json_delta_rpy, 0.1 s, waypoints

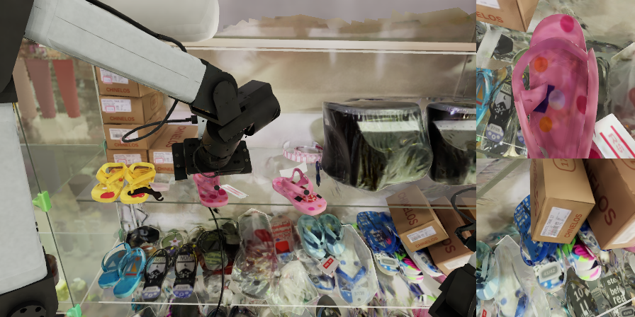R 230 -468 -49, 89 -1 -45, -26 -82 -51, 89. L 309 68 65, 68 22 -70, 29 -96 -2, 94. Camera -245 8 336, 92 0 -40, 1 -100 2

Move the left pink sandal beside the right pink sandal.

{"right": {"position": {"x": 50.1, "y": -9.7, "z": -50.0}, "rotation": {"roll": 9.9, "pitch": -5.2, "yaw": -0.8}, "grip": 0.83}, "left": {"position": {"x": 4.0, "y": -2.0, "z": 6.0}, "rotation": {"roll": -0.1, "pitch": -1.6, "yaw": 0.7}, "grip": 0.95}}
